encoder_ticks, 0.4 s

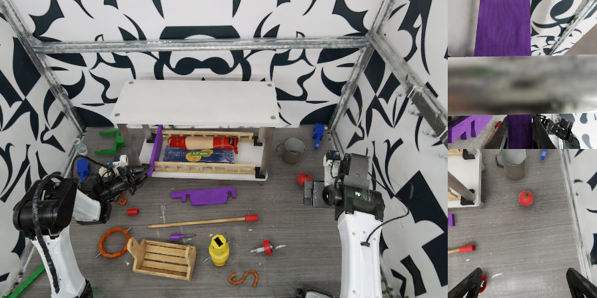R joints -17 62 65 -58 -6 -9, 271 -363 227, 57 -6 -82, -10 -100 1, 92. L joints 3 118 41 79 59 -90, 426 183 123, 57 -82 0, -2 -1 100, 24. Camera -110 -83 889, 63 0 -77, -1 -100 -1
1857,2754,2789,1385,1980,1947,92,2077,3395,2514,2949,2715,1027,24

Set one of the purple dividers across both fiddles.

1857,2754,2789,1385,1980,1947,92,2077,3399,2511,2942,2715,1028,0
